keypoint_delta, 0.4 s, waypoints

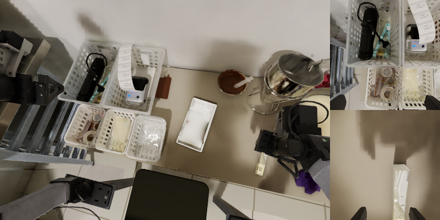R 288 596 85, 9 98 18, 92 -1 -39, 51. L -355 352 212, 10 86 50, 98 0 -19, 92. Camera 671, -9 93 35, 100 10 0

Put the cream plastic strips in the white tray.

R523543504502498500494500504
